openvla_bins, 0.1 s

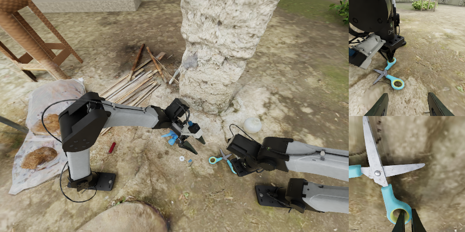R 283 231 554, 4 53 85, 95 -27 13, 10. L 103 131 522, 71 69 -12, -67 61 -42, 55. Camera 622, -4 -53 -84

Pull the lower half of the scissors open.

128 128 128 129 128 128 62 128 129 128 128 128 128 156
